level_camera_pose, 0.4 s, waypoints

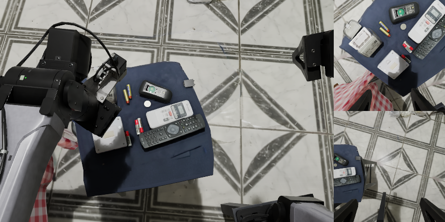R 269 395 237, -7 87 48, 98 -3 19, 92. L -147 541 176, 5 98 21, 83 8 -55, 60. Camera 716, 0 95 31, 100 0 0
R567599309493587548598497519092 L463635294505598521583508445060

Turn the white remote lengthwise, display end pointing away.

L481660301502600503545502411059
